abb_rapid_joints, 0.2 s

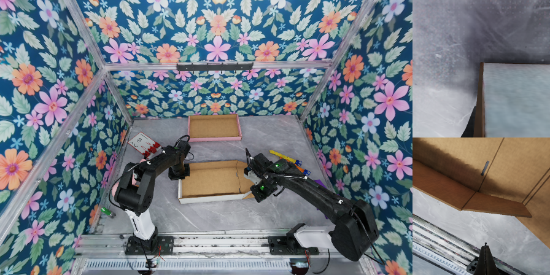R joints 32 77 57 -67 -9 2, 177 -164 103, -6 15 -99, 52 -84 -16, 0. L joints -20 104 67 -52 0 -26, 302 197 28, 1 0 -100, 9 -100 0, 10. Camera -107 50 910, 61 1 -79, 0 -100 -2
T_ROB_R: MoveAbsJ [31.6,76.7,57.2,-66.9,-9.3,1.5], vmax, fine, tool0;
T_ROB_R: g_MoveTo 0.0;
T_ROB_L: MoveAbsJ [-20.4,103.5,67.4,-51.7,-0.1,-25.9], vmax, fine, tool0;
T_ROB_L: g_MoveTo 10.3;

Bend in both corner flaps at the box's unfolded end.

T_ROB_R: MoveAbsJ [31.6,78.9,52.6,-56.7,-8.8,3.2], vmax, fine, tool0;
T_ROB_L: MoveAbsJ [-20.4,104.5,66.2,-49.4,-0.2,-26.1], vmax, fine, tool0;
T_ROB_L: g_MoveTo 0.0;
